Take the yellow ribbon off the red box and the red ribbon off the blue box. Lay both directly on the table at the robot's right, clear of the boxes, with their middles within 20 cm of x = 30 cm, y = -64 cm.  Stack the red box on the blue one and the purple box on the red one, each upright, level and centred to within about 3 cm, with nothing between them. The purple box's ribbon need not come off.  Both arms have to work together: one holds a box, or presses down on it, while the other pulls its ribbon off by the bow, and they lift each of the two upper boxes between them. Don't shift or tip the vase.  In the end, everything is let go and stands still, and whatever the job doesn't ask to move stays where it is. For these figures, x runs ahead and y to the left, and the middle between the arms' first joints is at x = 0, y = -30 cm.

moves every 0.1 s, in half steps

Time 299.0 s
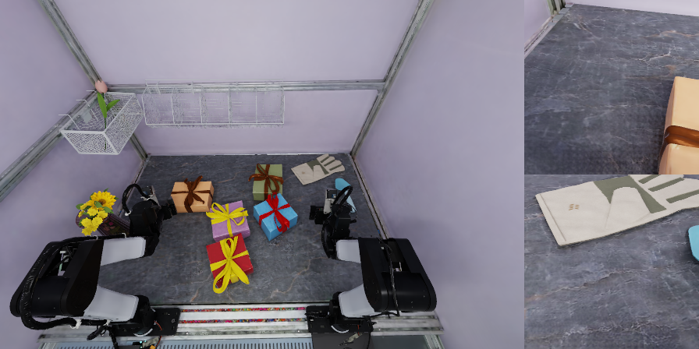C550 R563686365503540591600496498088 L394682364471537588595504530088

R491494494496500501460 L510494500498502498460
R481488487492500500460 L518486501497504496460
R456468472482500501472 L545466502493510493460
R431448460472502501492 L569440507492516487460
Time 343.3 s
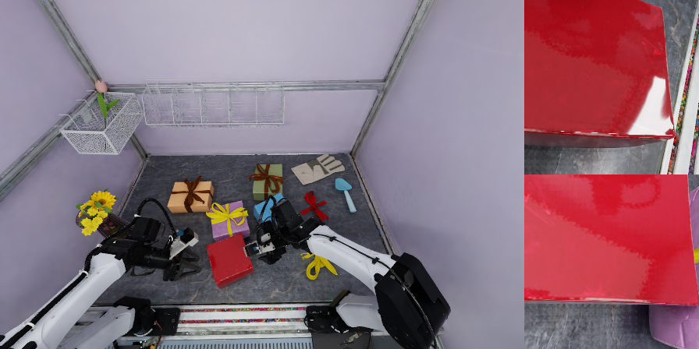C550 R492682315432573503464463586078 L449678298578562504536460416044

R492482500503498507500
R492482501503498506500
R494482501503498506500
R494482501503498506500
R494496499503500506500 L500516500
R492510500503500506500 L502530502
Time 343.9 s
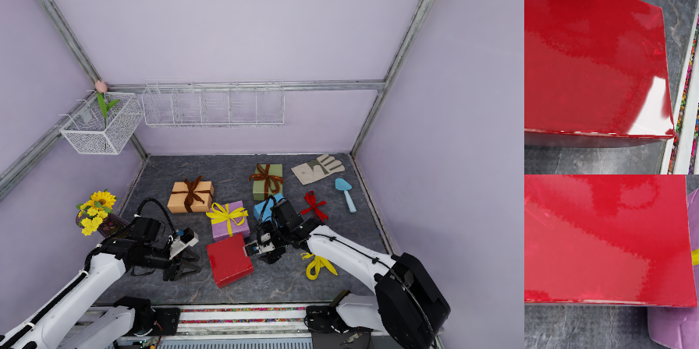C550 R492682315431572503464462585078 L449678298578562504536460416044

R492532500503500506500 L503552504
R490550500 L504574501
R488554502 L505578503498502500500
R487550505503502506500 L505572507
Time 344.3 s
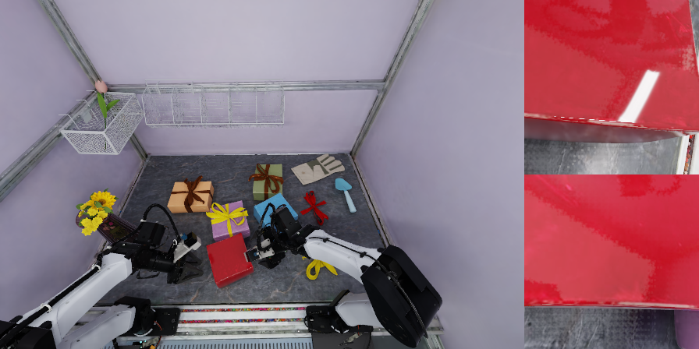C550 R492691314432573502463463585078 L449687298578562502536457417044

R481532508505504507500 L510556512
R479522508505504507500 L512548512506502499500
R473512507505504507500 L519536513
R472508505505504505500 L523530512
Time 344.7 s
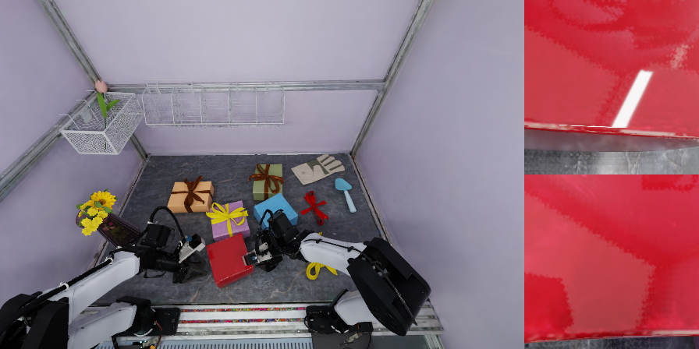C550 R489696313430571502463462585078 L451693300579561502534458416044

R474504503505506503500 L522522510
R476502504502506502500 L520520510
R482498503503506504500 L512518510500496502500
R484494503501504504500 L507514507502498502500
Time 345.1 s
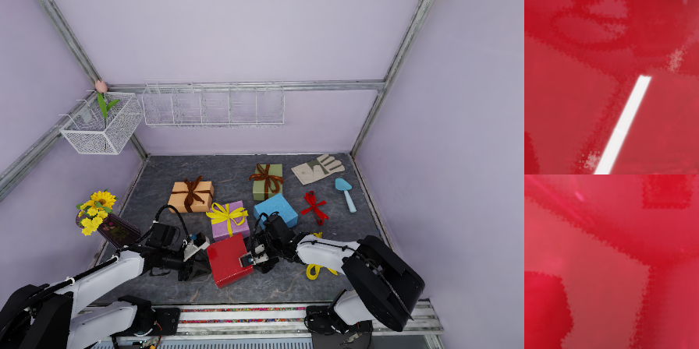C550 R487697312430571503464461585078 L455694301580560502534459415044

R477482498502498510500 L508508509506500501500
R472476493501494514500 L510500512510502498500
R465468488501490516500 L514492518513502493500
R461460485500486520500 L516484521517504491500
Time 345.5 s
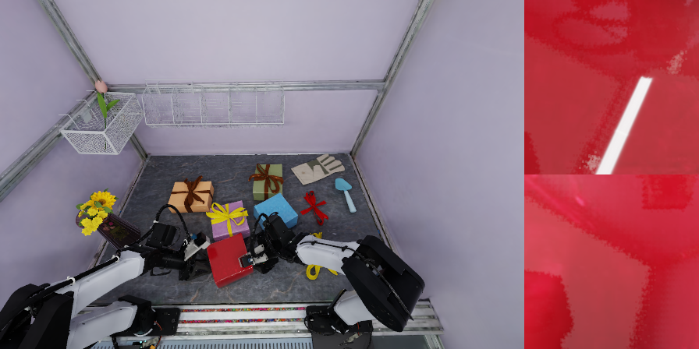C550 R486697312430571503464461585078 L455693302580560503534459415044

R461452485500486520500 L516478519517504491500
R461444485500486520500 L516470519517504491500
R469424486500486520500 L522448518517504491500
R477404484500488520500 L529428515515504493500
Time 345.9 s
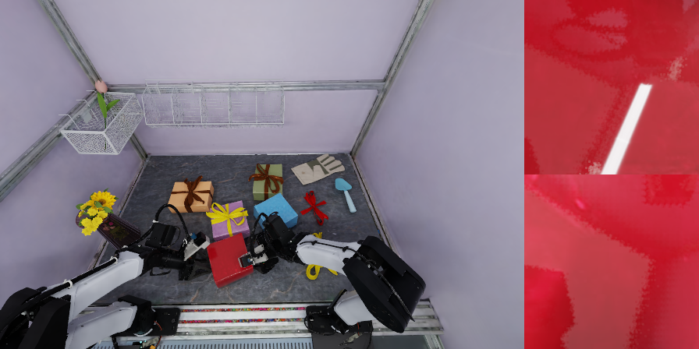C550 R487696312430572503464462585078 L455691302580560503534459415044

R489392484502488520500 L541416515515502493500
R501390484500488520500 L552414517515502491500
R503400483500486520500 L554424516515502491500
R501408484500484520500 L552432519513500492500
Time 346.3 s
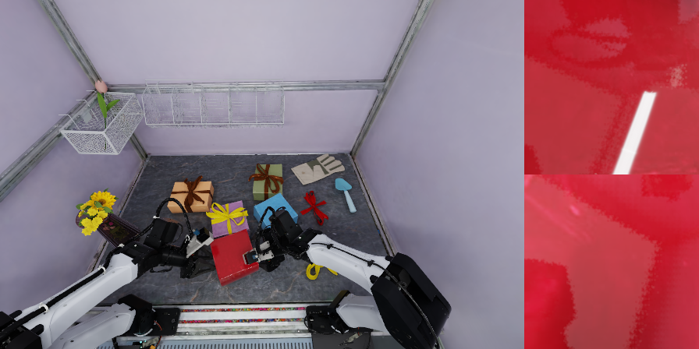C550 R492687311431572504466463586078 L461682301580560503533461414044

R493414485500482520500 L544442520513500492500
R489418486500482522500 L541446521512500490500
R481426487502482524500 L533454522514500489500
R477432486502482524500 L529460523515500491500
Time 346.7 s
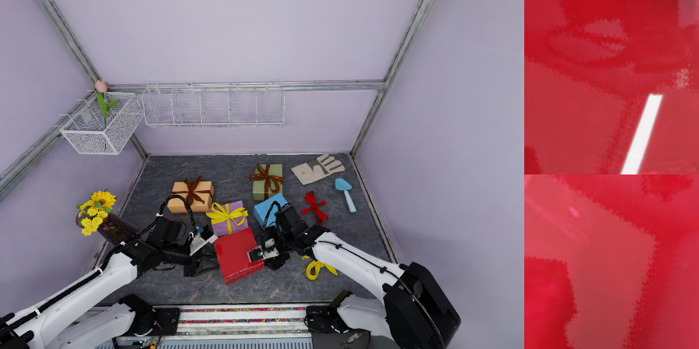C550 R495684311432573503465464587078 L464678301580560502533459415044

R473438485504484524500 L524466522517500491500
R469438487504484524500 L521468525517500491500
R468440490505484526500 L519468525519500490500
R468442490505484526500 L519470527519500490500
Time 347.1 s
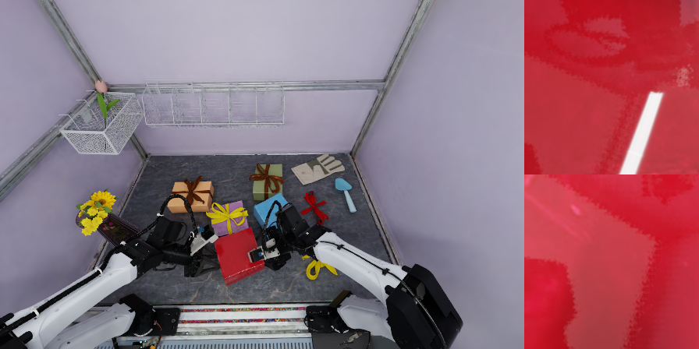C550 R496683311432573502465465587078 L464678301580560502534458415044

R468442490505484526500 L519470525519500490500
R468442490504484524500 L519470525519502490500
R468442490504484524500 L519470525519502490500
R468442490504484524500 L519470525519502490500
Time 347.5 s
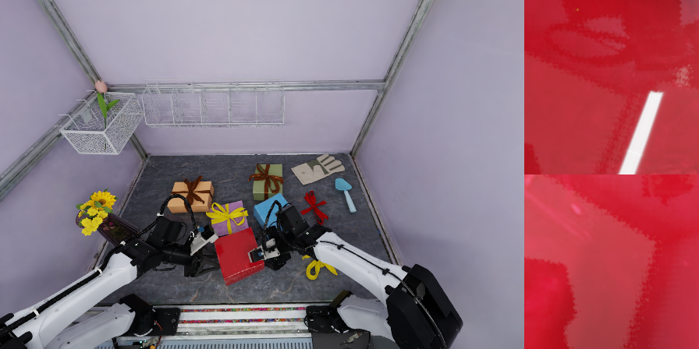C550 R496683311432573502465465587078 L464678301580560502534458416044

R468444490504484524500 L519470525519502490500
R466444490505484526500 L519470525521502490500
R468446490504486524500 L519470527521502490500
R468450490504486524500 L519470527521502490500
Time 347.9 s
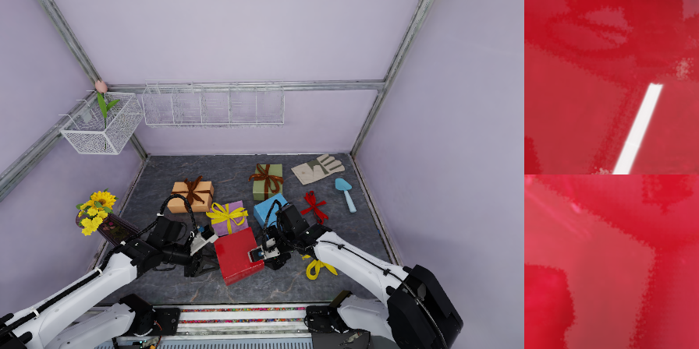C550 R495682311432573502464464586078 L464678301580560502534458416044

R468450490504486524500 L519470527521502490500
R468450490502486524500 L519470527521502490500
R468450490502486524500 L519470527521502490500
R476446492502486524500 L528464527521502490500
R482440493502486524500 L534456528521502490500
R501424496502486522500 L553438533521500490500
R518412499502488522500 L568424538521500490500
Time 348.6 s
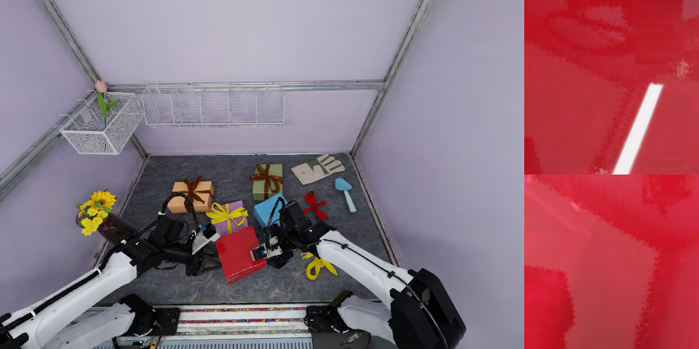C550 R498679312431572502464463586078 L467675301579561503534459415044

R534402506500490520500 L584414547518502488500
R543398510500492520500 L592412556516502489500
R542408517498496521500 L592424566514508489500
R538418519498500521500 L589434571514514489500
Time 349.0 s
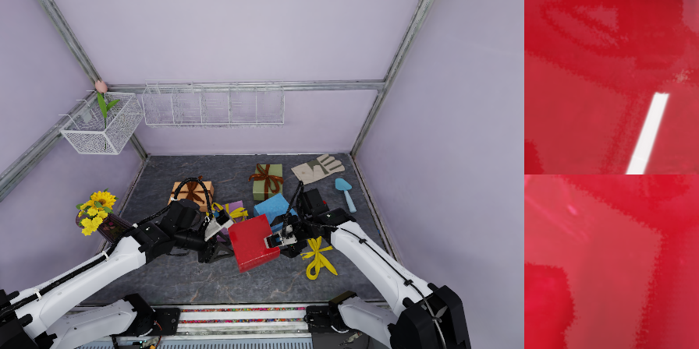C550 R509669318431572507469462587078 L478664309579561503532461414044

R517436505496496521500 L569454554512514490500
R512446508496498521500 L563468553510520490500
R508454513494502523500 L562476560510526490500
R511462526494508523500 L565484577510530490500
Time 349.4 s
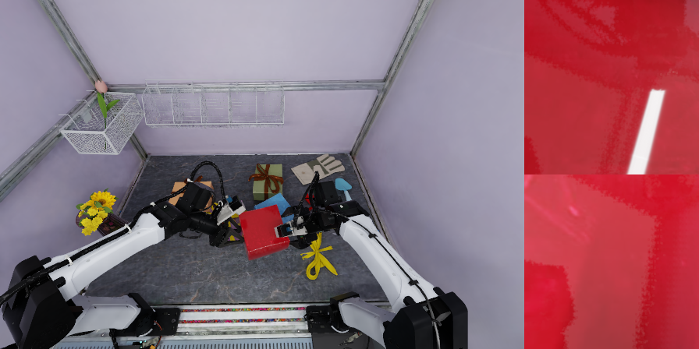C550 R517666324433573514476461589078 L485661318579561496526460412044

R507466535496510523500 L562492582510534488500
R497474537497506525500 L556498579510534488500
R491478540499506525500 L553504577510532488500
R487482541499506525500 L551510574512530488500
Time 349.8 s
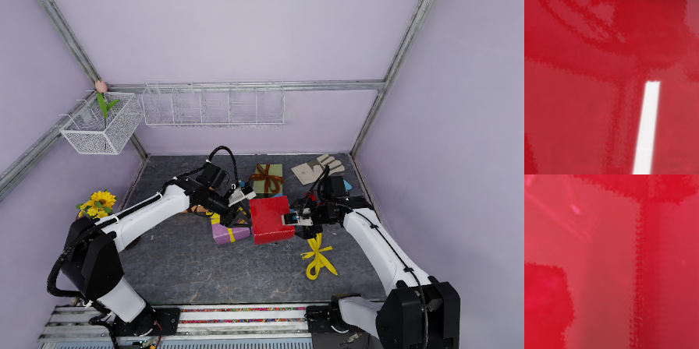C550 R523667333435572522487461591078 L491663331578561484514459410044

R483486542499504525500 L547514568510530488500
R480488544501502524500 L547516566510528486500
R478492545500502522500 L547520564508526486500
R473492542500498522500 L545524555508522486500
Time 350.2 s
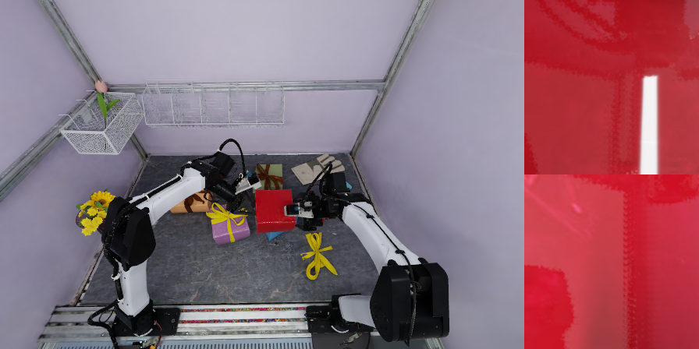C550 R526671342436572527495461592078 L493666343576561477506459409044

R472492536500496522500 L543522545508520486500
R468486524500494520500 L540518529506518487500
R468490512500492520500 L540520517505516485500
R467492506500492520500 L538522507505514485500
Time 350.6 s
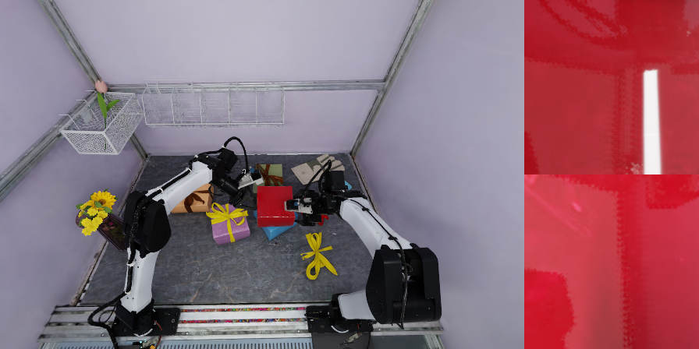C550 R527673347436571529498461592078 L494670349575561475502460408044

R466496502500490520500 L539524503503512485500
R465492500500490520500 L539518501503510485500
R467494496502490520500 L540518498503510485500
R466496494502490520500 L540518495503510485500
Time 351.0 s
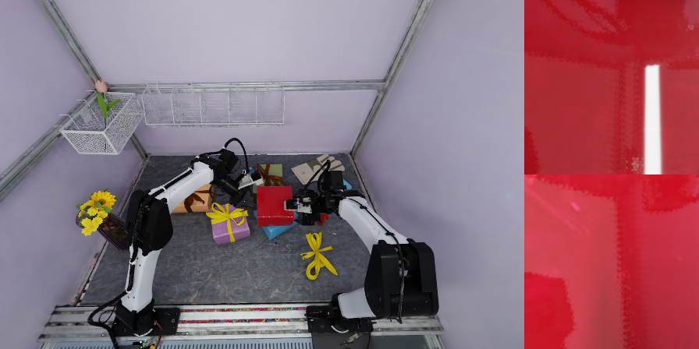C550 R527675349436571529498460592078 L494672350575561475501461408044

R466500492500490520500 L540524495503510485500
R466500490500490520500 L539526493501510486500
R465502488498490521500 L539528491501510486500
R467502486498490521500 L539528489501510486500
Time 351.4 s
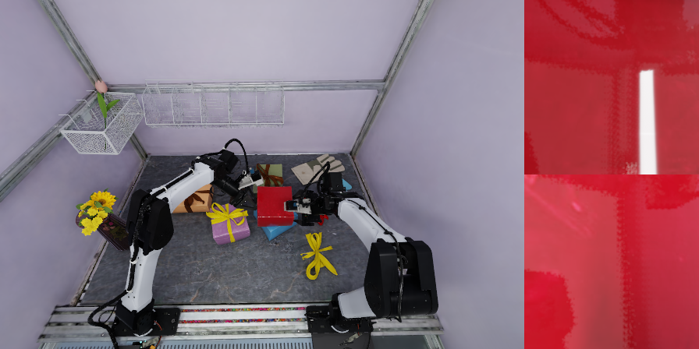C550 R527677349436571530498459591078 L494673351575561475501462408044

R467496486497490519500 L538524487499510486500
R467492486497490519500 L538520487499510486500
R467490486497490519500 L538516487499510486500
R467490486497490519500 L538516487499510486500
R465490486497490519500 L540516486499510486500
R465490486497490519500 L540516486499510486500
R467490486495490519500 L540516486499510486500
R467490486495490519500 L538516487499510486500
R473494489497492517500 L530522488498508490500
R482498493496496513500 L523528492497506494500
R491500496496498509500 L517530491495504497500
R497504496497500507500 L509534492494504501500
R502504500496502503500 L505534493494502503500
R506504501496504501500 L501536494493502505500
R506504501 L491526494493502505500
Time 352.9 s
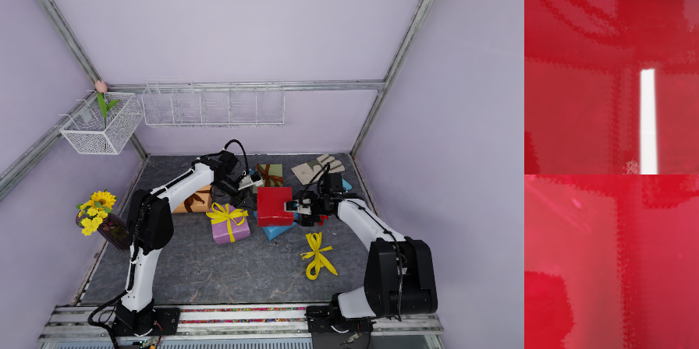C550 R527678350436571531498459591078 L494674351575561475501461408044

R506504501 L478518494495502505500
R506502501 L462500495493494505500
R508502499 L451484497489488508500
R510500500 L446472496483466515500
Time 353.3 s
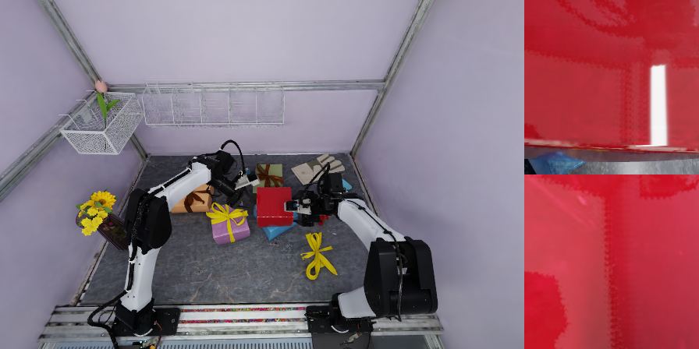C550 R527678349436571531498459591078 L489674352575562476505458409044

R510498500 L452460495477450521500
R512496500 L464462491474438525500
R516494499 L470468502475430527500
R518492499 L473486507473426531500
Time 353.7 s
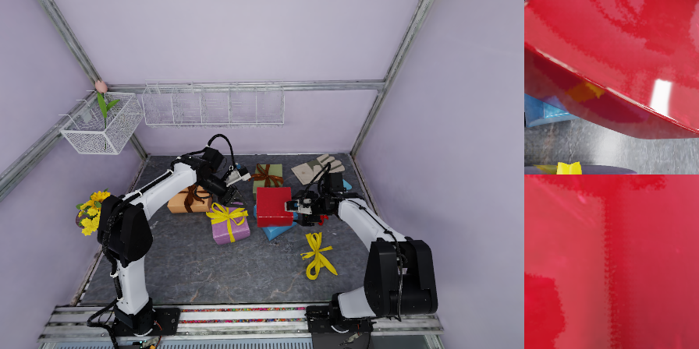C550 R528677350436570530498459591078 L483666349573567487533449421044

R520492498 L471500509471422532500
R520492498 L471506509472420534500
R522492498 L472510505472418534500
R520492498 L474510503474418533530
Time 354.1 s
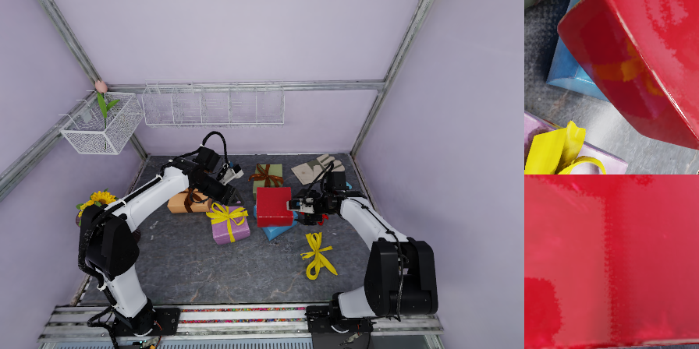C550 R529676350436570531498459591078 L479665349565576501565445447051

R520494496 L472512501474418533530
R518494497 L468516502474416533517
R518494497496504501500 L465520500474416533500
R518492497 L462526495472416536500
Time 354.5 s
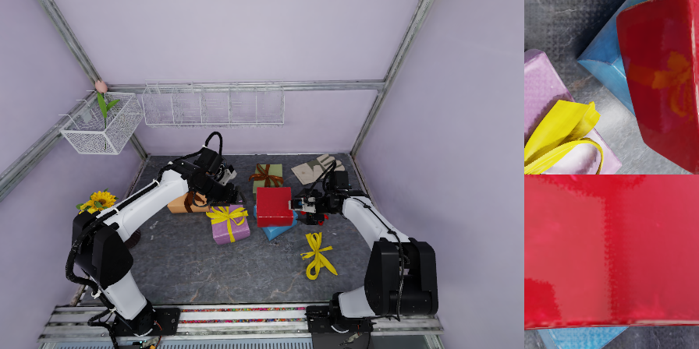C550 R531675350435570531498459591078 L477665348552585511585451482074

R518494497 L462528493472416536500
R518492497 L460526493472416536500
R516490497 L463522497474416535500
R516490497 L463526499474416535500
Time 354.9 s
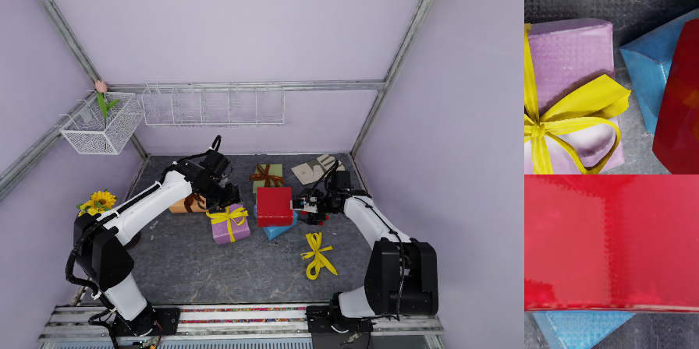C550 R532675350435570531499459591078 L474666346536592514590462521074

R516492497 L461540497471416538500
R516492497 L460554493467416541500
R514492497 L458554492467416543500
R514492497 L460548491471422540500
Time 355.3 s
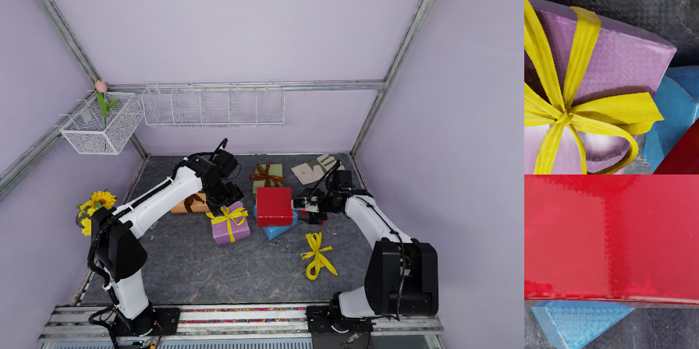C550 R533674350435570531498459591078 L472669347520598509579479557074

R514494497 L459542489473428540500
R514494497496504499500 L459538489478440537500
R512496498496504499500 L464536491480448534500
R512496498496504499500 L467532488485462529500
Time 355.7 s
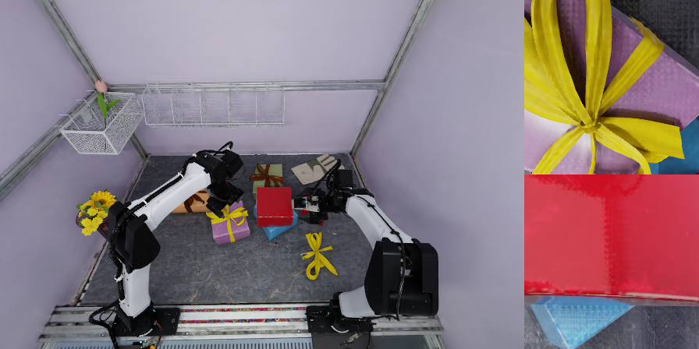C550 R533673350435570531498458591078 L470672347509600502562493578074

R511498496496504499500 L471528489489472527500
R511498496496504499500 L474524491492482524500
R512498498496504499500 L477522494494490522500
R512498498496504499500 L481522495495494519500
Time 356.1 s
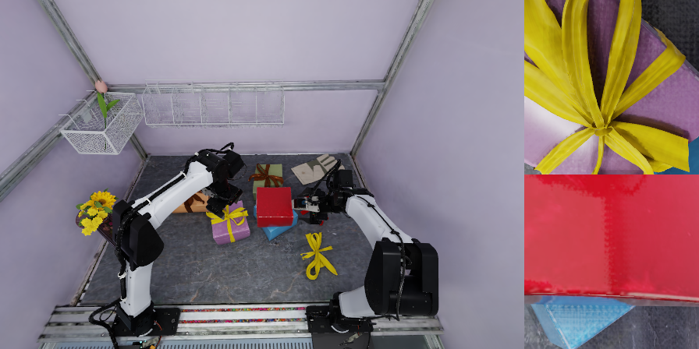C550 R533674350435570530498458591078 L469672346506600499555497584074

R512496498496504501500 L481524495497496519500
R512498498496504501500 L481524495497498519500
R512498498494506501500 L481524495497498517500
R510498498494504499500 L481524495497498517500
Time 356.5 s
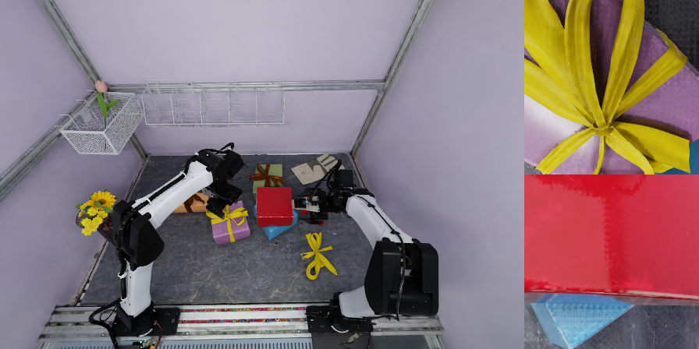C550 R533673350435570530498458591078 L469672346506600499554497584074

R510498498494504499500 L481524495497498517500
R510498498494504499500 L481524495497498517500
R509502496494506499500 L481524495497498517500
R509504496494504499500 L481524495497498517500
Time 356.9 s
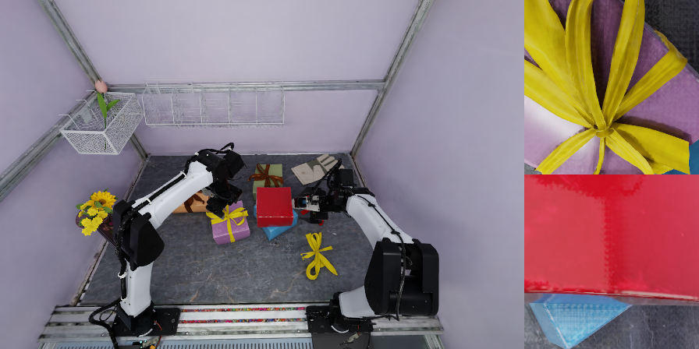C550 R533673350435570531498458591078 L468673346505600500554498584074

R509504496494504499500 L483524495497500517500
R509504496494504499500 L487520494496500513500
R509504496494504499500 L491514494498500509500
R509504496494506499500 L493508495499500506500
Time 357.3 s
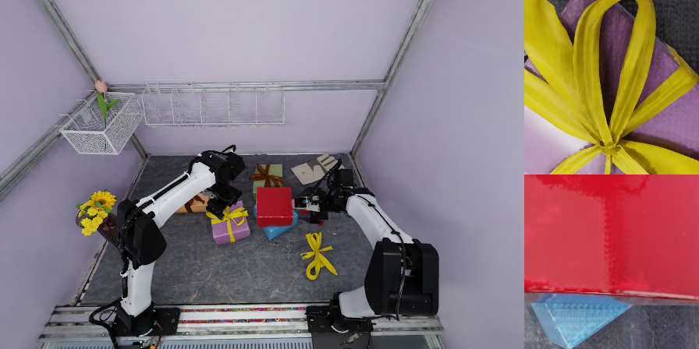C550 R533673350435570530498459591078 L467675346500600499554501584074

R510502498496504499500 L493506495
R510502498496504499500 L495504497
R510502498496504499500 L495504495
R510502498496504499500 L497504494
R510502498496504499500 L497504494
R510502498496504499500 L497502496
R510502498496504499500 L497502496
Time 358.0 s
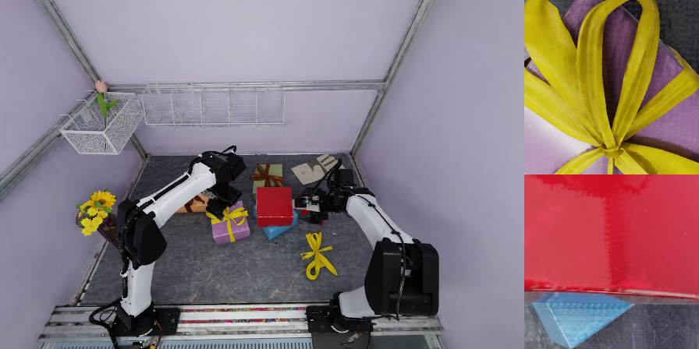C550 R533673349435570530498459591078 L467675346499600499554501584074

R508502499 L495504497
R508502500 L495504497
R504502501 L497502496
R504502501 L495502497
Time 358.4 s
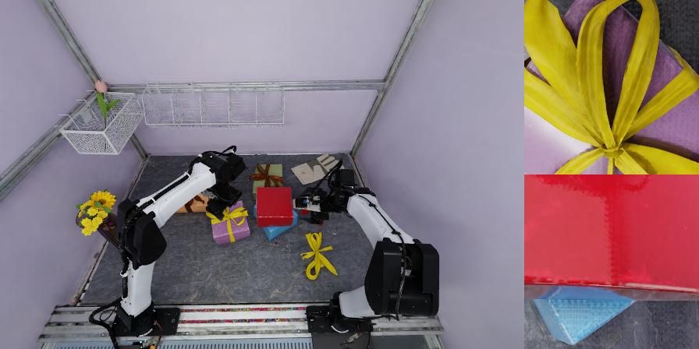C550 R534673349435570530499460592078 L467675346499600499554501584074

L497516494
R504502501 L497528494
R504502501 L499548492
L504556497
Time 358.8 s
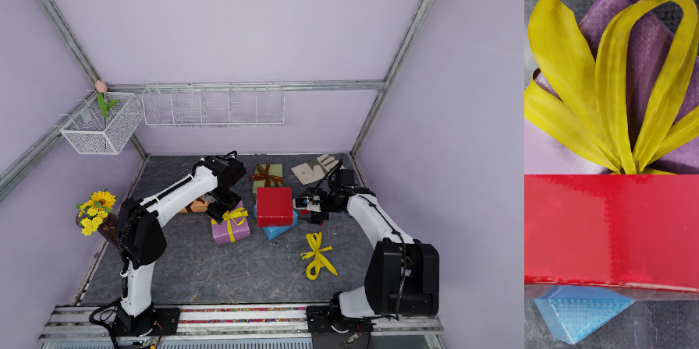C550 R534673349435570530499460592078 L465681343496600495554507584074

L504552501504500497500
L507540505506500497500
L502544502500500500500
L500554498497500505500
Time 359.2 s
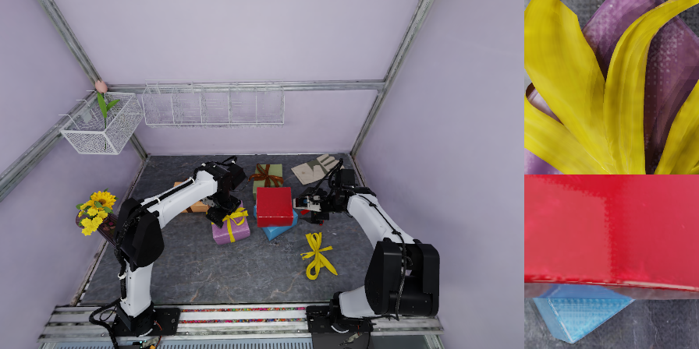C550 R534673349435570530499460592078 L465685343497600496554505584074

L500558498495500505500
L497562496493500505500
L496562478485502507500
L493562461478502510500
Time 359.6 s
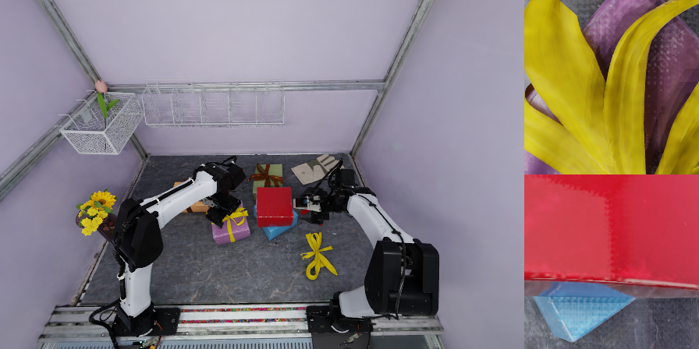C550 R534673349436571530499460592078 L465685343497600496554505584074

L493560450478502510500
L492560438478502510500
L491558420478502510500
L490554404476502511500
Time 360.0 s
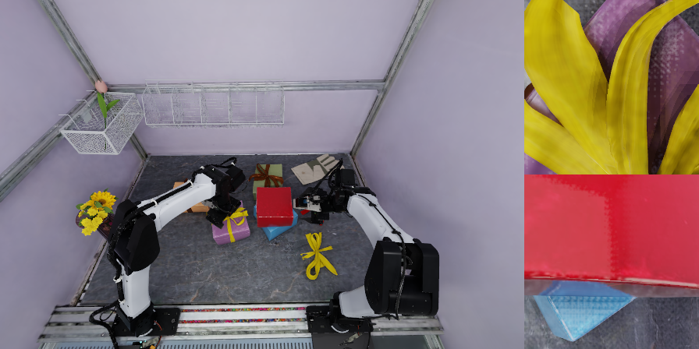C550 R534673349436571530499460592078 L465685342497600501553500585074

L491550388472502511500
L491548376468502512500
L489548378467502510500
L487546378467500510500
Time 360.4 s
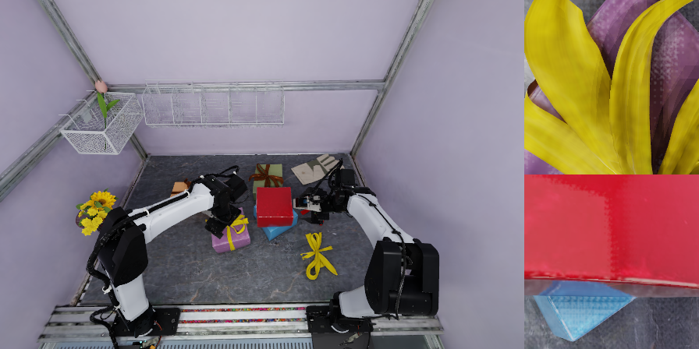C550 R534673349436571530499460592078 L466685333497600503554500584074

L487544378467500510500
L487544376469500510500
L484544383469500510500
L485542389469498510500
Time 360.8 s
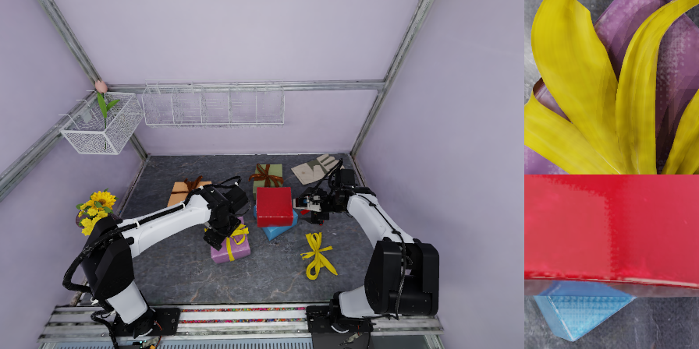C550 R534673349436571530499460592078 L466685323497600503555500584074

L482542404469498510500
L482542414470498512500
L483538434473500509500
L486532446475500509500
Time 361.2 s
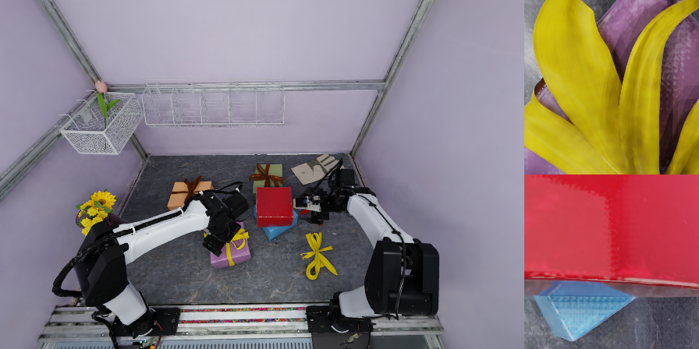C550 R534673349436571530499460592078 L466685320497600503554500584074

L489530453479500506500
L490526459481500506500
L493524463482500503500
L496522468486500503500
L497518472488500502500
L497518472488500502500
L497520472488500502500
L497520472488500502500
L497520472488500502500
L497520472488500502500
L497520472488500500500
L497520472488500500500
L497520472486500501500
R501496496502500500495 L497506474488500500500
R503492493502500500495 L499492474488500500500
R507484482504498501493 L501464475490502500500
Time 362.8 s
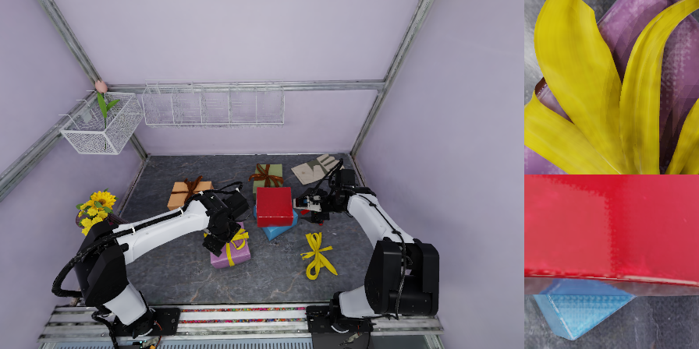C550 R535673349436571530500461592073 L466685319497600502554500584074

R509474472508496500493 L501440475489502498500
R508460454514494499493 L503422481497508494495
R503452438518490499493 L500416488504514491495
R489458419518486499493 L493426485514532487493
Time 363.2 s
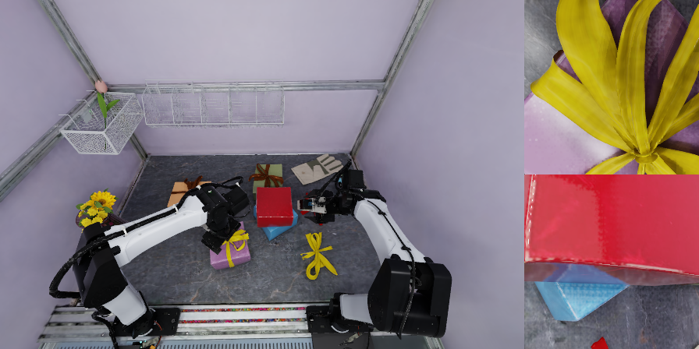C550 R537666345437569536499454589063 L467677318498600501556500583069

R478468406516484499493 L489434486525548481493
R459482400514484501493 L486446490534562477493
R445488402516482501493 L483460495541568478493
R428500410516482501493 L487470507544572475493
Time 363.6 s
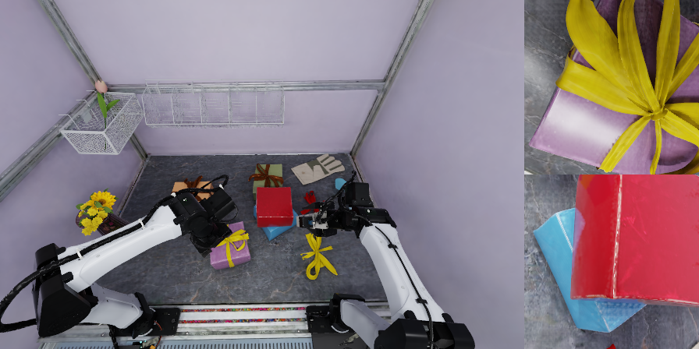C550 R532661331436566538492445583052 L463670314509599512575485564059

R424508423514486499493 L488474514548572473493
R424520441514492499493 L489478516550574472493
R425526457516498497494 L491478518551576470493
R426530475518502499500 L495480515551578468493
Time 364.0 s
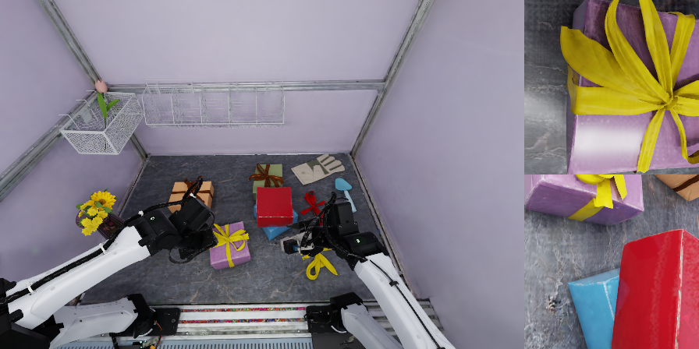C550 R518664318432565535482440578044 L457670312524594524589469534049

R427530491520506498500 L497480515551580466495
R433528511520508500500 L499482514553582466500
R433526523521510502500 L502484512555584465500
R439522534521510504500 L505486507556586465500
